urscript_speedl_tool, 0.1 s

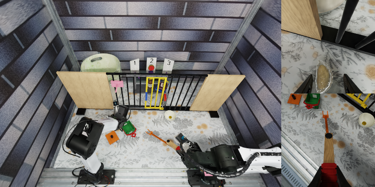R 203 696 215, -39 77 50, 75 -5 66, 23. L -153 860 503, -21 72 66, 96 1 29, 52. Camera 886, 1 77 64, 100 -1 0

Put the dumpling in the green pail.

speedl(in_tool([0.000, 0.000, 0.000, 0.00, 0.00, 0.00]), a=5) # right
rq_move(255) # right
speedl(in_tool([0.000, 0.000, 0.000, 0.00, 0.00, 0.00]), a=5) # left
rq_move(114) # left
